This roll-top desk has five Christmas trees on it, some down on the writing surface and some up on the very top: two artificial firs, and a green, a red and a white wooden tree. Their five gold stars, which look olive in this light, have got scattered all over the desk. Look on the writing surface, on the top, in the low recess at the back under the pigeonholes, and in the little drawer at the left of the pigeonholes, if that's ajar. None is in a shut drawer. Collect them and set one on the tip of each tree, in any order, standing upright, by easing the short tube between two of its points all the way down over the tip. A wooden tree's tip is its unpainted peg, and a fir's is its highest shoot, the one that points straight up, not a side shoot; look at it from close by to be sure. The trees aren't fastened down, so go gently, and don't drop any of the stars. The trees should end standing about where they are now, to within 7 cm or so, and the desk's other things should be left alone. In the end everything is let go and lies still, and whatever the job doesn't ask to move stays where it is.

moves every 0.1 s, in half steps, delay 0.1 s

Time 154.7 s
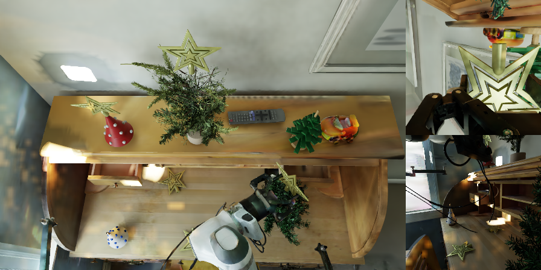C565 R556731312584510553446504584068e500680168

R507518493505494509490
R505520495505496509490
R502518496505496509490
R500514498505496507490
R500510500505496507490
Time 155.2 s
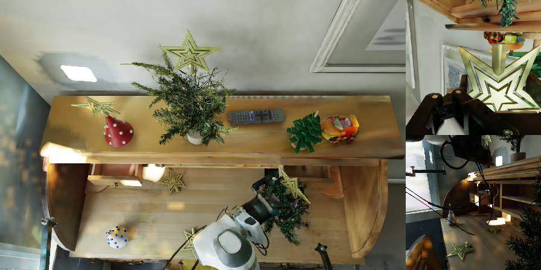C565 R557733311583510554445504583068e500680167

R502508500505498507490
R502506500503498506490
R502506500503498506490
R502504500503498506490
hold
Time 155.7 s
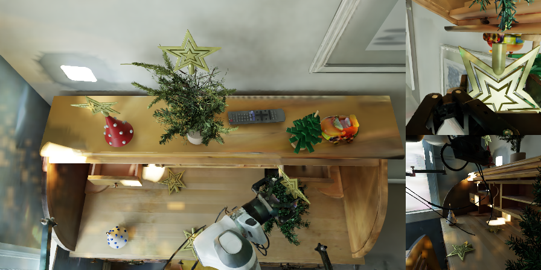C565 R557734311583511555444502583068e500680167

hold
hold
R496500501
R496500501
hold
hold
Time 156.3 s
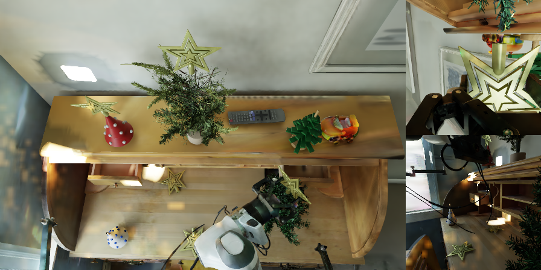C565 R557734311582512556444500583068e500680166

hold
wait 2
R498504498
R496506498
R496510498
R496514499
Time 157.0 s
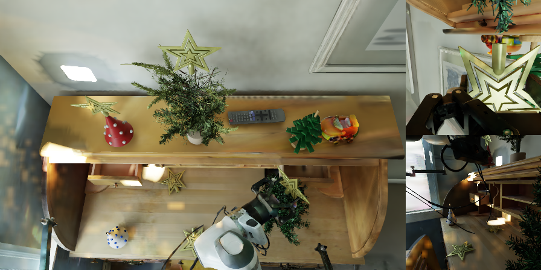C565 R557735311582512556443501582068e500680166

R498516500
R500518500
R502516502
R502516502
R503518504
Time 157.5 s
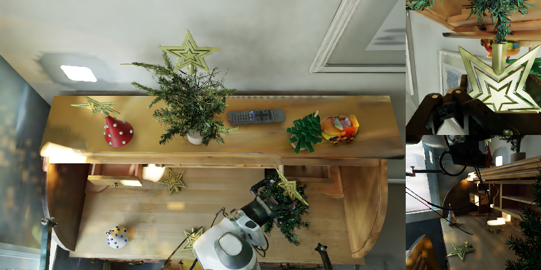C565 R556737311582513557443500582068e500680166

R503518504
R501518504
R503512504
R503506504
R503504504
